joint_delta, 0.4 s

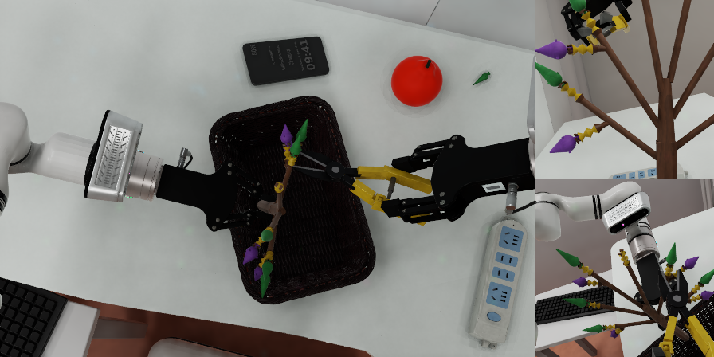R joints 113 70 -85 63 65 103 247, 325 -99 375, -18 73 -66, 94 -8 -34, 49. L joints -23 -107 -92 -50 -110 90 301, 300 42 221, 3 -98 -18, -98 0 -20, 15. Camera 145 -1 1005, 24 6 -97, 24 -97 0

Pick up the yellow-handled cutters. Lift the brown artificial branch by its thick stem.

R511514507501511492518497 L500500500500500500500485
